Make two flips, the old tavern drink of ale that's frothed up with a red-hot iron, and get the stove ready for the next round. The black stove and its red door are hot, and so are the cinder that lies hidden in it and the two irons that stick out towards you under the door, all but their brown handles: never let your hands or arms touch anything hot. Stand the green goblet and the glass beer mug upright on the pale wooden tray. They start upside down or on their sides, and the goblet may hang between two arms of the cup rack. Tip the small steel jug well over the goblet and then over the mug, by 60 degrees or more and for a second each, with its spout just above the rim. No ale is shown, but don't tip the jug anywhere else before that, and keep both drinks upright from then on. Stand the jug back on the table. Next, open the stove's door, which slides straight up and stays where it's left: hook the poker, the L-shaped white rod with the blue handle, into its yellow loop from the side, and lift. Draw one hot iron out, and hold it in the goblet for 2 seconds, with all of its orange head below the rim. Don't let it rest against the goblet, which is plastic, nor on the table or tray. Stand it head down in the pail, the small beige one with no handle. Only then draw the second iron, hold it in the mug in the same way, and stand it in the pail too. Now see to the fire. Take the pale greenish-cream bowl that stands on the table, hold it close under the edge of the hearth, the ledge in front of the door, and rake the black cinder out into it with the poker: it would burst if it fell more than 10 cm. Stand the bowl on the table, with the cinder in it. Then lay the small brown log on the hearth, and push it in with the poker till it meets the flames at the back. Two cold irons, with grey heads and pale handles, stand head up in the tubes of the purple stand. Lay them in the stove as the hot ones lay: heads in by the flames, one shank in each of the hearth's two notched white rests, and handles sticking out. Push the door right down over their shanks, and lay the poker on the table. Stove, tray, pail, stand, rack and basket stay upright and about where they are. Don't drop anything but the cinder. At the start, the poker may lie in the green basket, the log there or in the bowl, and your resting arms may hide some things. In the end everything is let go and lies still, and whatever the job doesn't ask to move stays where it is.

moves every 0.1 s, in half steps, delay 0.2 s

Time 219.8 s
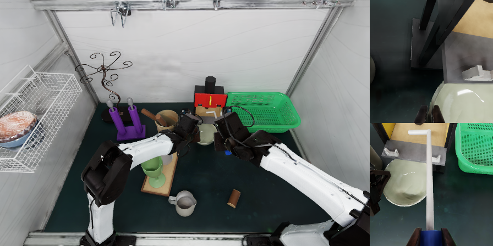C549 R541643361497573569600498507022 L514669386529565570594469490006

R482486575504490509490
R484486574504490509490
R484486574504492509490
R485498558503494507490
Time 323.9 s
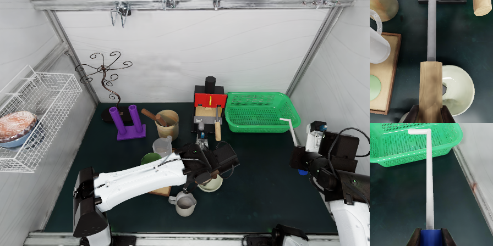C549 R601633335519569570596501474022 L519649334506582557600497494022

L509496556
L508496563
L506498568
L506500568
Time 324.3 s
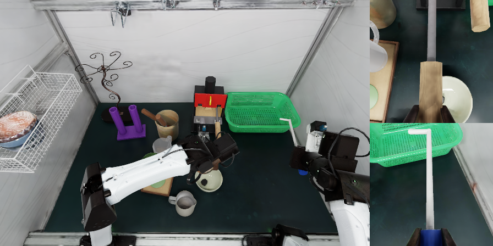C549 R601633335519569570596501474022 L520649343506582557600497495022

L502500565499504503490
L503500563
L502500561
L500502560
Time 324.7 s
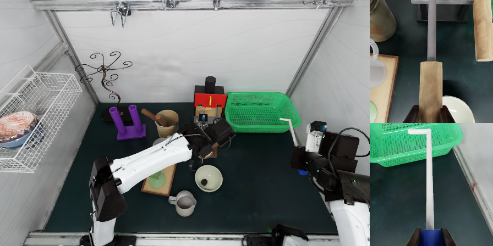C549 R601633335519569570596501474022 L521649355505582557600497495022

L502502561
L507502561501504497490
L503506552
L499508545500502500490
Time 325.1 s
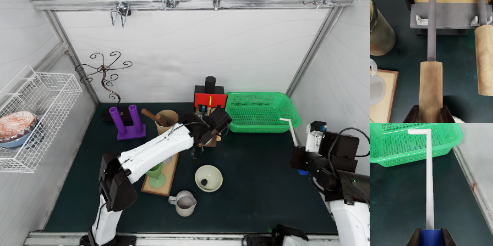C549 R601633335519569570596501474022 L521649366505582557600497495022

L500506538
L500504533
L498506523
L500504522502498499490
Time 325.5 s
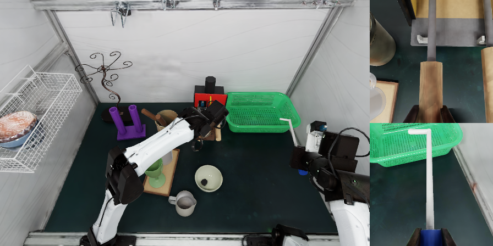C549 R601633335519569570596501474022 L520651372505582557600498494022

L503500516
L505498511
L500498504
L500496504
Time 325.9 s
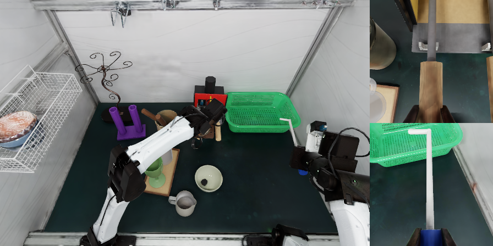C549 R601633335519569570596501474022 L520652374504582557600498495022

L500496504
L500496504
L500496504
L500496504
L500496504
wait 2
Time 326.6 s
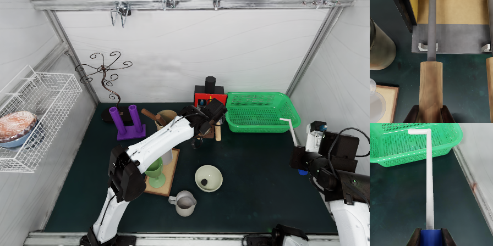C549 R601633335519569570596501474022 L520652374505582557600498495022

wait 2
L498504505
L499508512502502499490
L497514512
L496522511500500500490
L496528502
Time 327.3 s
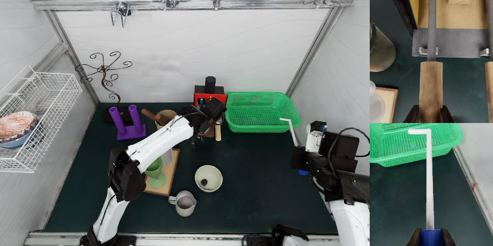C549 R601633335519569570596501474022 L520651376506581559600496496022

L498526496
L499526494
L497524493
L497514493
